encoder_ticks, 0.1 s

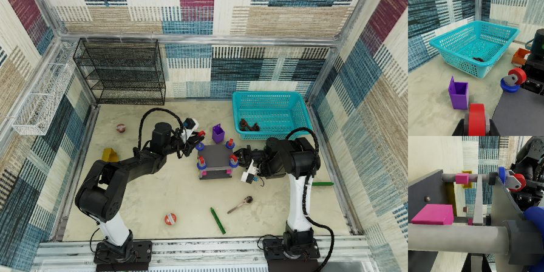R joints 6 129 46 79 -86 -93, 344 -97 82, -3 100 0, 1 0 100, 6. L joints -25 97 51 27 33 10, 390 26 177, 50 -82 -28, -85 -52 1, 19. Camera -168 33 982, 57 -3 -82, -2 -100 1
2120,3516,2577,2950,1074,985,6,1765,3152,2627,2360,2421,2166,19

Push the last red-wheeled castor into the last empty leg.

2120,3516,2577,2950,1074,985,0,1763,3174,2626,2357,2418,2166,0
